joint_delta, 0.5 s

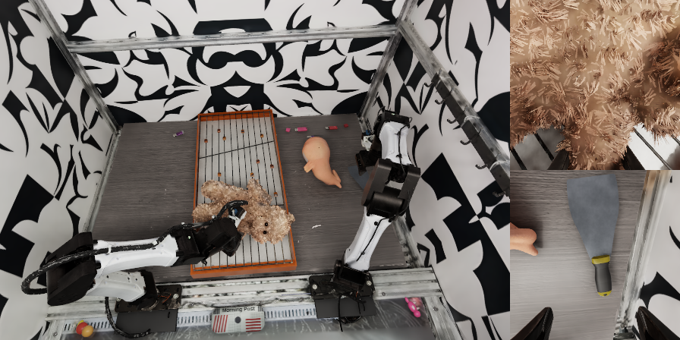R joints -23 115 103 -76 6 -24, 357 -469 130, -1 -11 -99, 3 -99 11, 71. L joints -68 73 36 -10 -19 -21, 169 21 98, 51 -45 -73, -65 -76 1, 34. Camera -187 -31 980, 56 -2 -83, -6 -100 -1

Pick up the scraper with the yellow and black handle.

R439543449563450384501 L500500500500500500493
